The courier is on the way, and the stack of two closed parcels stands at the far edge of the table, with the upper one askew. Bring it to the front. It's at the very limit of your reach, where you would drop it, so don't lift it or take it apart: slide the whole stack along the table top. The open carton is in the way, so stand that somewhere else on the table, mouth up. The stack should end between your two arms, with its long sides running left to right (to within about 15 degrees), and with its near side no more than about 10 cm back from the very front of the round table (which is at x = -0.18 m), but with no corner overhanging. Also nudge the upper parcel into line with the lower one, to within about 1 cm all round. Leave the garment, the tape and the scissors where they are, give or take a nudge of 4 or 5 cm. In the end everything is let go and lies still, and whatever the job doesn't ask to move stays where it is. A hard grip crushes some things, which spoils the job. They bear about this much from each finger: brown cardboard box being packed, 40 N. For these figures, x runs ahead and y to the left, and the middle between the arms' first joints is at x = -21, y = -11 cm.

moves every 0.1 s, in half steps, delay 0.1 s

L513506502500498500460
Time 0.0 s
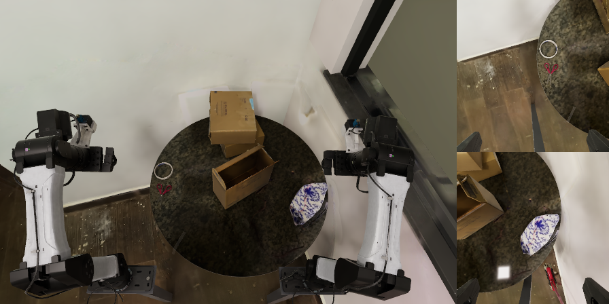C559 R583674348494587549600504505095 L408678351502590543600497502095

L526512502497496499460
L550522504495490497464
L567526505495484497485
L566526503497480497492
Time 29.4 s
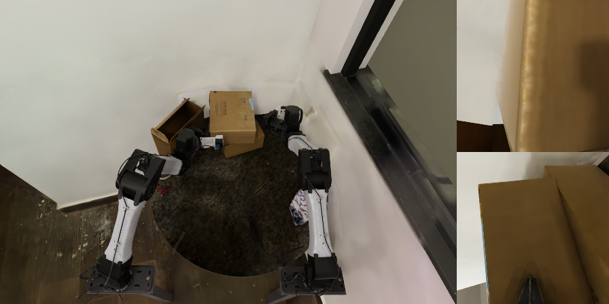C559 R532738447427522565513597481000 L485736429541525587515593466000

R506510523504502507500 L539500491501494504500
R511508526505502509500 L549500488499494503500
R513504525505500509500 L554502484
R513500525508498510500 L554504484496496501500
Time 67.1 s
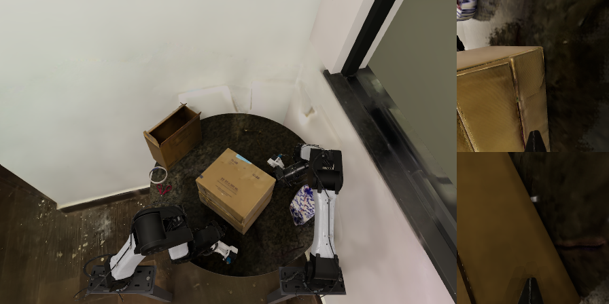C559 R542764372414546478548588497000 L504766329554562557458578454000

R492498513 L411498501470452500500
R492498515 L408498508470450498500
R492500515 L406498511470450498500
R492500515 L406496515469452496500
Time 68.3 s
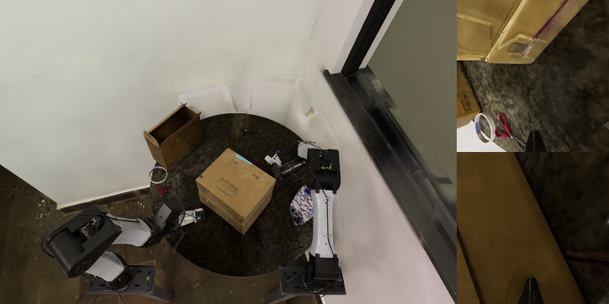C559 R539763374414546478548588500000 L462755344524577559523555420000

R491514510 L446494529477472470500
R492516507 L460492539481476462500
R490518508499504503500 L474488549486480458500
R492518507 L497486560490486451500
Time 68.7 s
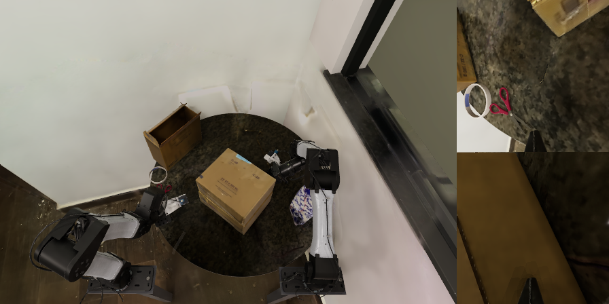C559 R538762375414546478548588500000 L449755350522579557547542423000

R492520507 L513492563491490448500
R492520507 L533498565493498443500
R492520507 L546498567497504442500
R491520510 L562500565498512439500
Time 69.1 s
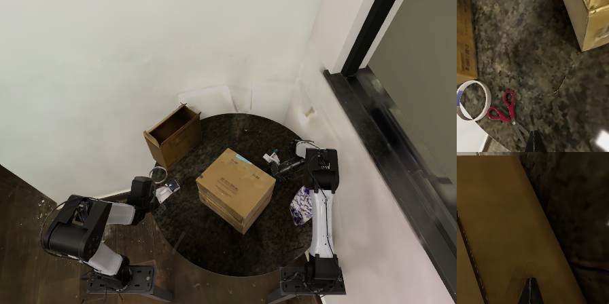C559 R537762376414546479547588500000 L446756358534577554563524426000

R491522510 L574500563500516439500
R491522510 L586500560498522439500
R492524507 L589502552499526441500
R492524507497502503500 L592502547498528444500
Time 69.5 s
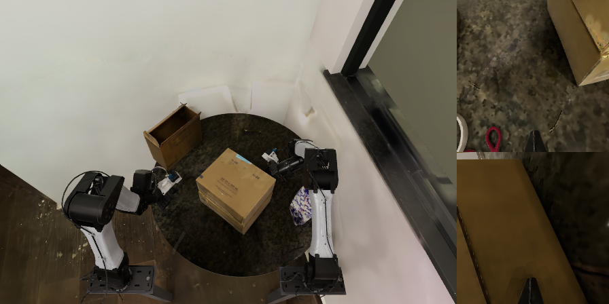C559 R536762377414546479547588501000 L455761367555568549564503424000

R492524509 L591506539496530444500
R492524507 L593508530495532447500
R491522503 L587508521494530451500
R492522503 L575504508495528460500
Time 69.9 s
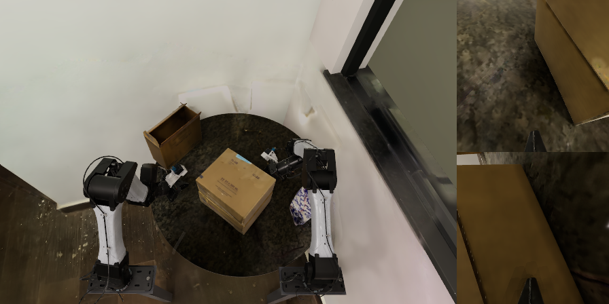C559 R535762378414546479547588502000 L466764374574554540556485418000

R494522502 L566500501495526466500
R494522502 L557500500496524470500
R496522501 L551504500495520474500
R496522501 L544508493495518479500
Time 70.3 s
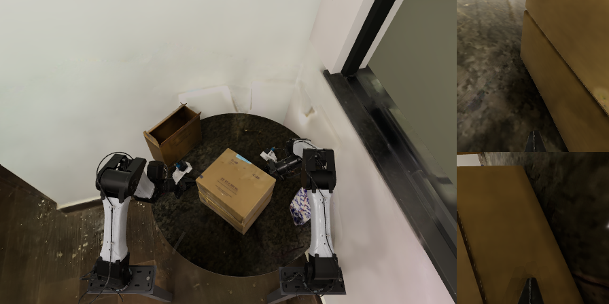C559 R535762378414546479547588502000 L474765377584543532546474415000

R496522501 L539508491496518482500
R496520499 L533506491497516484500
R496518499 L532506493499514485500
R496510501 L531508492497514486500
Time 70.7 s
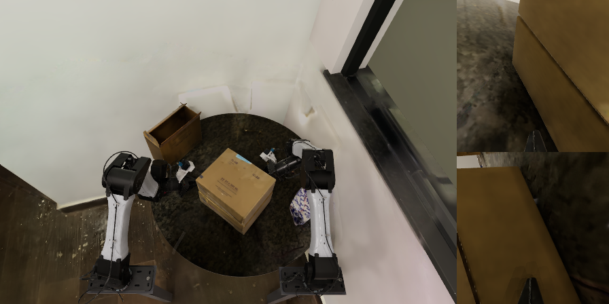C559 R534764378413545479546589500000 L478766378588538528540469414000

R497504505 L531510492497514486500
R498500507 L527508491499514490500
R499500504 L520508489501512491500
L514506487502510493500
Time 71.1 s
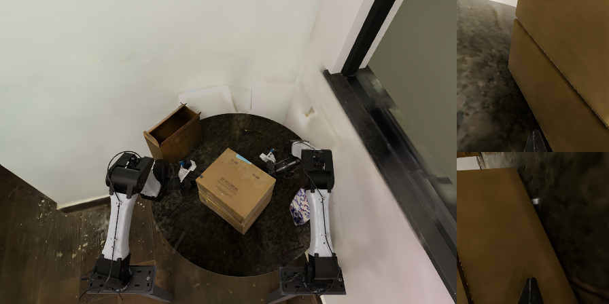C559 R534765379413545479546589499000 L481766378591534525537466414000

L514508487501510496500
L513510487501508496500
L513510487501508497500
L511508488501508497500
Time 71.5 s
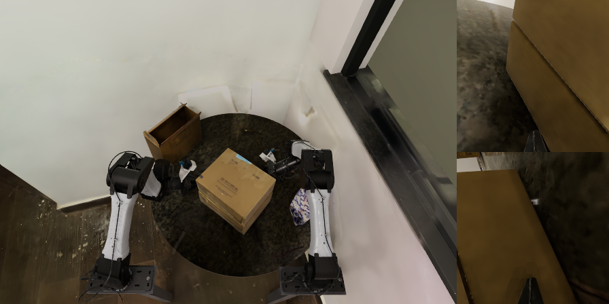C559 R534765379413545479546589499000 L481766378591533524535465413000

L508504493
L504498499
hold
hold
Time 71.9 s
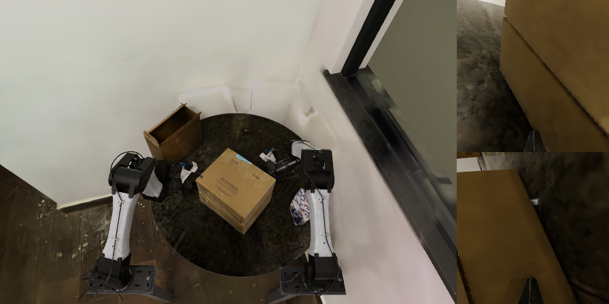C559 R534765379413545479546589499000 L483767377593532521532465412000

hold
hold
R499500496 L501502497
R496500495 L503502497
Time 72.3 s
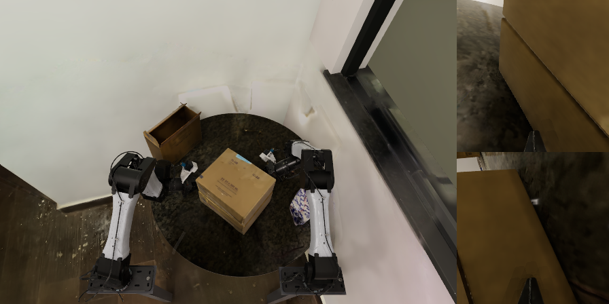C559 R534765379413545479546589499000 L483767377593531521532466412000

R492500488 L509502490
R488498483 L516504486
R484494484502498499500 L517504475492498503500
R480484492506496500500 L512506468485496505500
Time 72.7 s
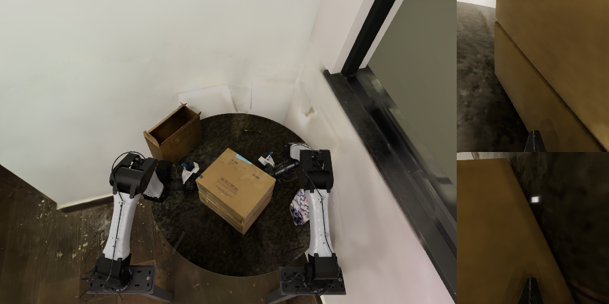C559 R533768375413544477546589497000 L485766375593531520530467410000

R478474497508492499500 L501504460472494510500
R475470496506486500500 L493492454462494513500
R475468494506484500500 L493482448455494515500
R476468491506480498500 L495476442451494517500
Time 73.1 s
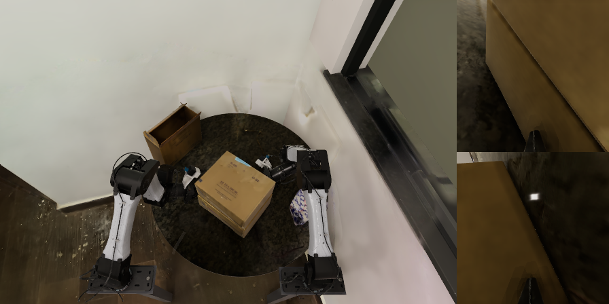C559 R530769373414544475546589499000 L485768369592536516532458415000

R480476484501478497500 L496486438449492517500
R484482478499478498500 L493496430444492517500
R486490471497476497500 L492502427444490517500
R490498463494476496500 L491502425445488519500
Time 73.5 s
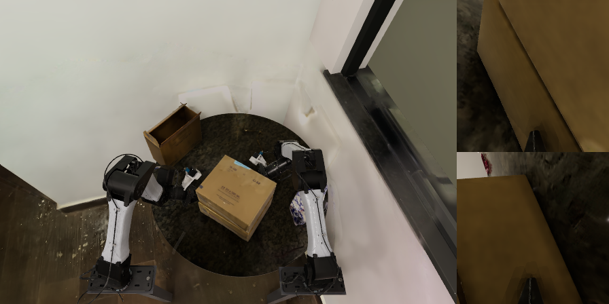C559 R526765373416545468545589506000 L484766361589545510537443426000

R488500460494474496500 L491500425445486519500
R488498458494472496500 L493498429448484520500
R488498458494472496500 L493498430450482519500
R489498455494470494500 L494498432451480519500
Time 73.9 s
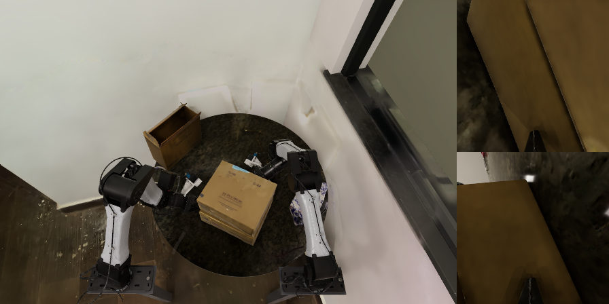C559 R523765369420545460545589511000 L484767350585553502544431443000

R492496452494472494500 L495498434453478516500
R492496452492472494500 L495498436455476515500
R496496451492474494500 L498496439456474515500
R496496451492476494500 L500496443458472514500
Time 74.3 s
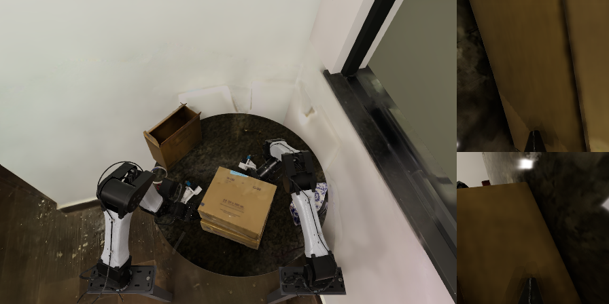C559 R520766365426546451544588516000 L483768338581558496553424463000

R497496448494478496500 L503492448460470512500
R498496446494478496500 L505492452461470509500
R502494442494476496500 L506490456464468506500
R502488449496476495500 L509490459466468505500
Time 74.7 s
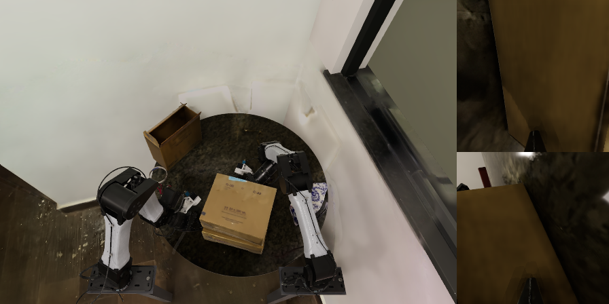C559 R518767359431545444543589518000 L484769326578561491560421485000

R504484450499476496500 L511490463467466503500
R506480449499476496500 L514490466468466500500
R509476463501480496500 L512488485478470499500
R507472472503480497500 L511492490480472496500
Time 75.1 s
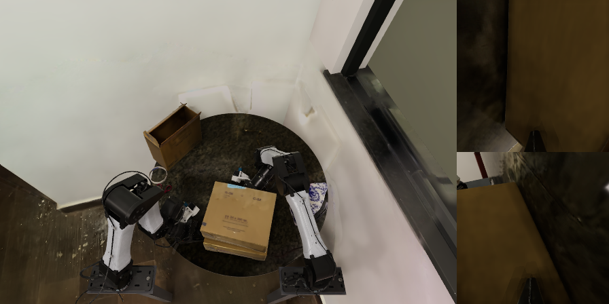C559 R518769351436543437542589519000 L485769317579561488562421506000

R509470476506480498500 L509498490480474496500
R509470478504484499500 L507502489482478498500
R508470480504486499500 L506500494487480498500
R508470487504486499500 L505496503491482499500
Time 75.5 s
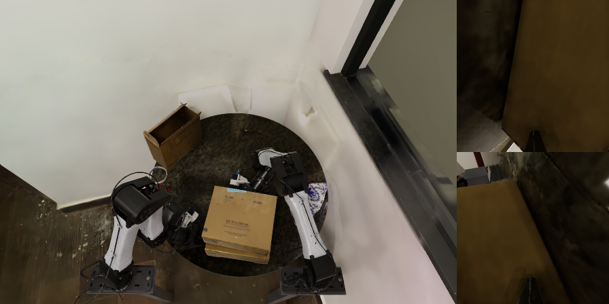C559 R518769348440544433540589522000 L486769313581558489559422519000

R508472491504488499500 L502496506496486499500
R506472494504490499500 L501498508498488501500
R507472496503492497500 L499498509501492502500
R507472496503492497500 L499498509501492502500
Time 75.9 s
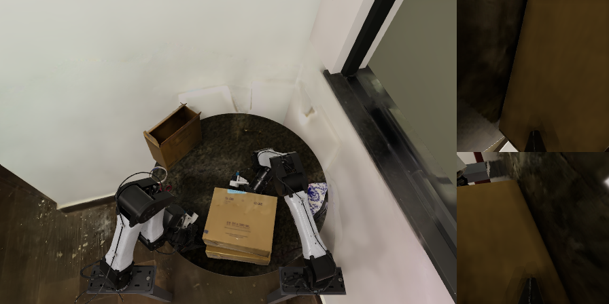C559 R518769347441544432539589523000 L487769312582557490557422524000

R509472501503492497500 L494500506501494504500
R511472507503492497500 L487500506501494504500
R513472513501494497500 L482500504501494504500
R515474518 L479500505
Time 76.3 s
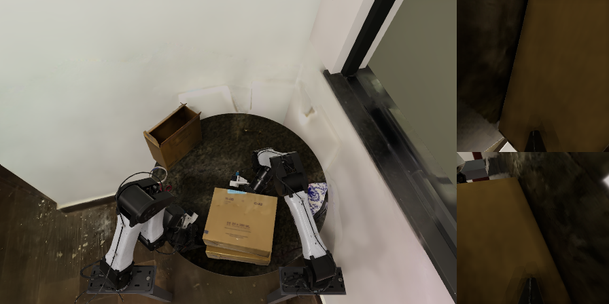C559 R518768347442545431540589524000 L487769312582557491557422525000

R517480520 L479498505
R518486515 L482496508
R517492507 L486496503
R517496501 L490496501
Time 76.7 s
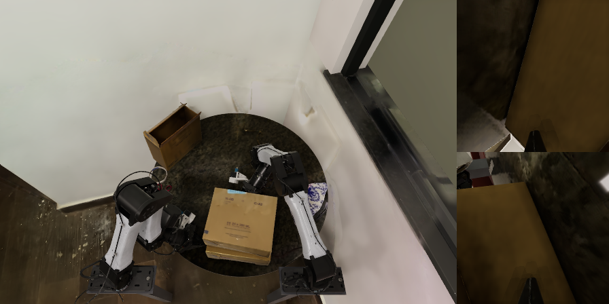C559 R518765350444546432539588528000 L485770313581558492558422525000

R516500497495500497500 L492496501
R516502497 L494496500
R512504498 L494496500
R509504497 L494496500
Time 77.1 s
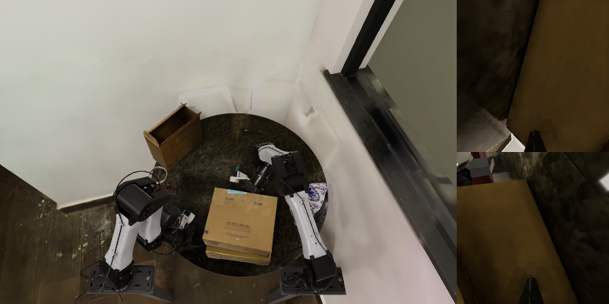C559 R520765350444546431539588527000 L484770313581558493558422525000

R504504499 L494496500
L497496499
hold
hold
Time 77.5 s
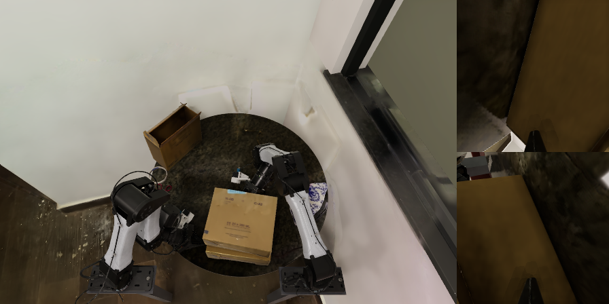C559 R521765350444545431540588526000 L484769313581558493558422525000

hold
hold
hold
R499498503502502499500 L499496503
R497494503506506498500 L497492503501500502500
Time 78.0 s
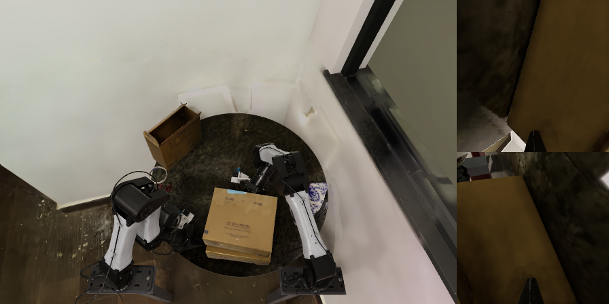C559 R520765350444545431539588526000 L484769313581558493558423525000

R496486512514512497500 L492482509502500506500
R493474522522518497500 L489474512501500510500
R486448545533522497500 L484472514501500516500
R479434562538524500500 L481476513499500522500
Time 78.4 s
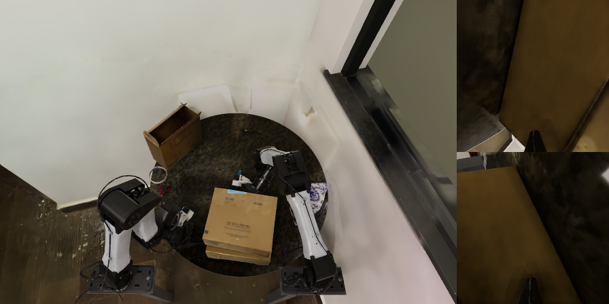C559 R521765347444547432543587525000 L484764314581558494558422523000

R478430560534522501500 L479480512496498527500
R478432552526518502500 L476482510495496529500
R478432535518516502500 L478478510494496534500
R477428525511512502500 L480474511495496535500
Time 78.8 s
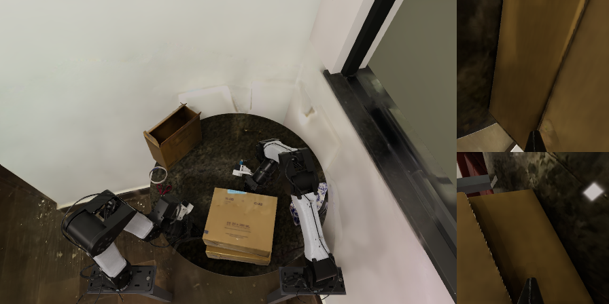C559 R519757353440557444547582533000 L483756317577563495563425520000

R475422515510510505500 L487468513496496537500
R473420509508510506500 L492466509496496537500
R475428502506508506500 L492478501494496534500
R476438498504506505500 L491490499495496529500
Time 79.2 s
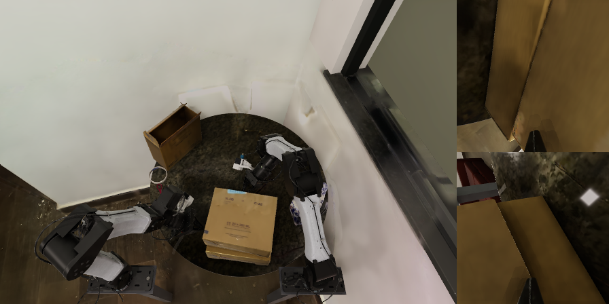C559 R518749355438559448549581534000 L484747321570572497571432519000

R480456496504504505500 L487504498493494523500
R484468497503504503500 L490508501496494518500
R485472501504504505500 L494506506499494511500
R486470503506504504500 L497502510501496508500
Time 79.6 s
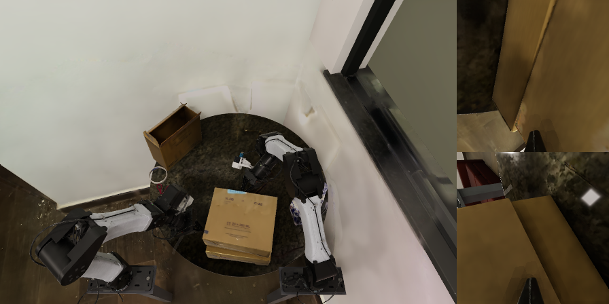C559 R517746355438559448549581533000 L482747319563577495577439521000

R487470505506504506500 L500498513502496506500
R487470505506502506500 L502498512504496505500
R487474506506502506500 L504498511
R489486506506502504500 L502500506
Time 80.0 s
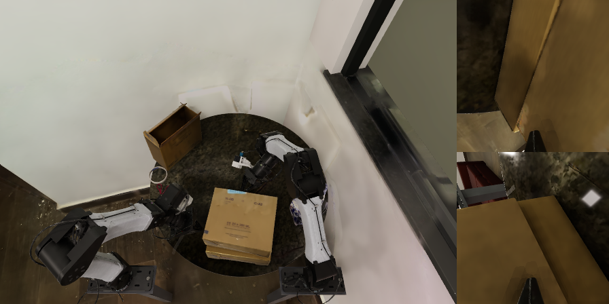C559 R516743354437559449549581533000 L482747320561579495578441522000

R495496504 L501500504
R497502503
R499504503
hold
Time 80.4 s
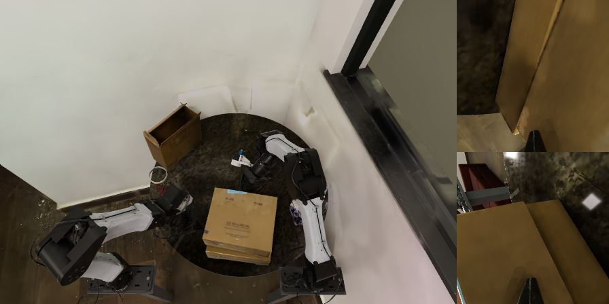C559 R515742355436558451548581534000 L482747321560580497578442522000

hold
hold
hold
hold
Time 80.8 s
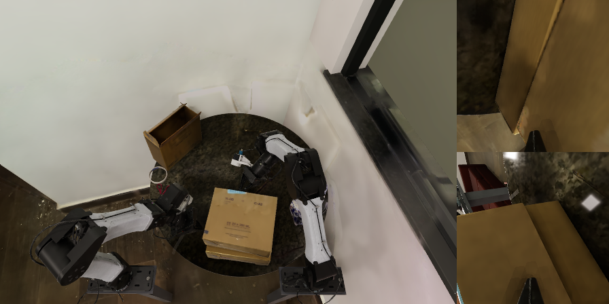C559 R515742355436559451548581534000 L482747321560580497578442522000

R501500496 L504498501
R500500494 L506500500
R498500488 L515500499
R497498486 L521500499
R495496485 L520500497
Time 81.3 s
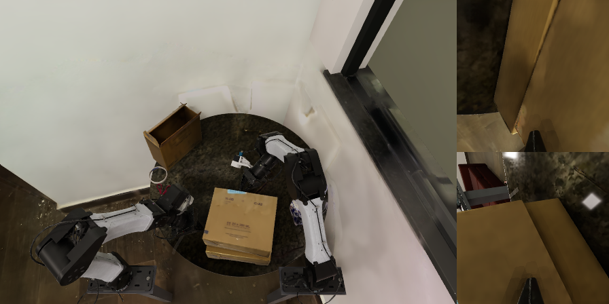C559 R515743353436558450548581533000 L483747320561579496578441522000

R495496485 L518502496
R494498489 L510504492499498504500
R495498487 L507506489
R495498487502502499500 L504504488500498506500
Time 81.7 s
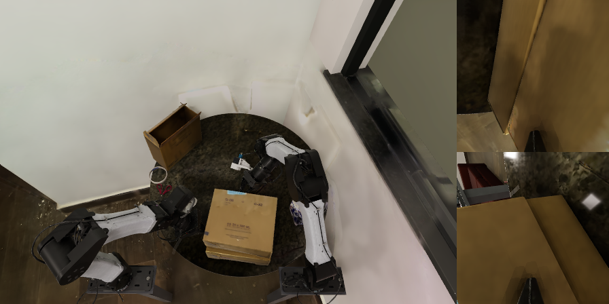C559 R515743351436559451548581534000 L486747318560580496579442521000

R495498487 L504504486500498506500
R497498491 L501502491
R496498493 L499500492
R497500491 L499498490501498504500
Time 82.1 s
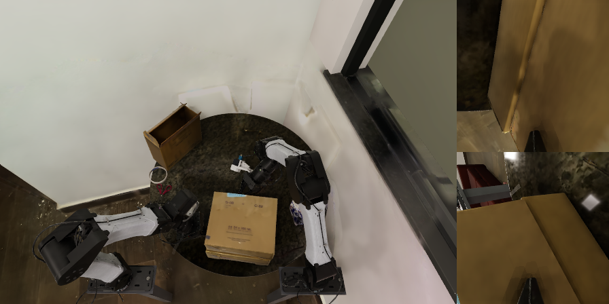C559 R515742349436560452548580535000 L487747316558581496580444521000

R497500491502502499500 L498498488
R497498491 L498500488
R498498494 L496502493
L492504496
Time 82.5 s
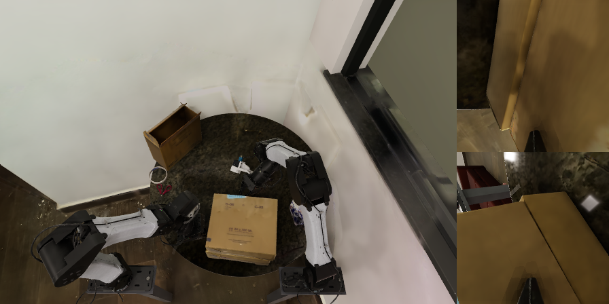C559 R514742348435560453549580535000 L487747315558582496581444520000

L492504496
L492502496
L492504496
L492506496
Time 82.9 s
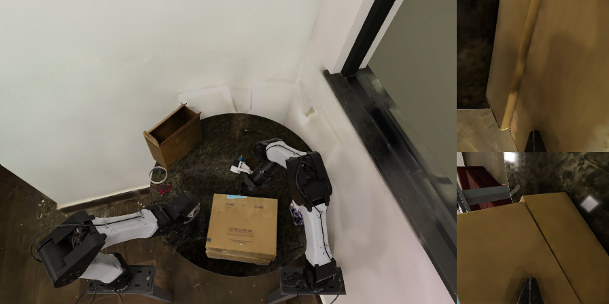C559 R514742348435560453549580535000 L487746315558582497580444520000

L494506496
L495504497
L497502499
hold
